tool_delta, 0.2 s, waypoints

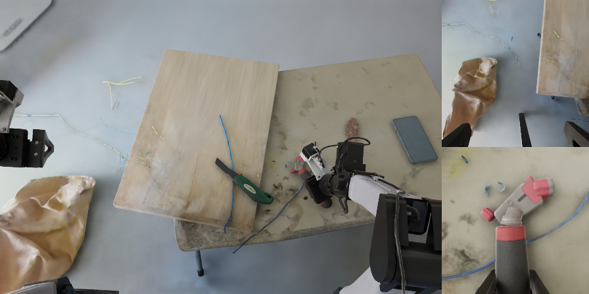R 259 909 338, -20 91 35, 87 1 48, 30. L -383 592 298, 3 90 44, 100 0 -7, 92. Camera 904, 0 89 45, 100 0 0

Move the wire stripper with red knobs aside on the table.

R520502451500501500470
